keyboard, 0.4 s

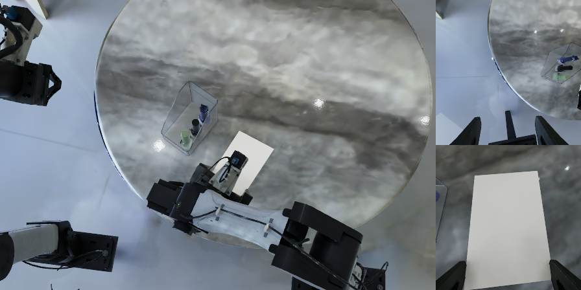R 24 898 179, 35 78 52, 83 0 -56, 90. L -318 645 313, 17 90 40, 97 -8 -24, 60. Camera 957, 0 96 29, 100 0 0

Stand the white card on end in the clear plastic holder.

R> a4 r44 s16 i2 q5 j2 x6 L> d21 f3 w2 k2 e4 l3 x21
